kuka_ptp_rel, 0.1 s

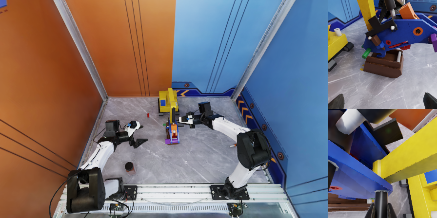R joints 18 101 66 -9 -48 -69, 376 -49 159, 23 86 -46, 87 4 50, 14. L joints 5 71 37 -12 66 44, 278 175 178, 36 -89 -29, -93 -38 0, 95. Camera -128 55 874, 65 0 -76, 0 -100 0

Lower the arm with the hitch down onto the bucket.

R: PTP_REL {A1 0.00, A2 -0.50, A3 0.42, A4 2.37, A5 -0.55, A6 -0.15}
R: GRIP(0.0)
L: GRIP(95.1)
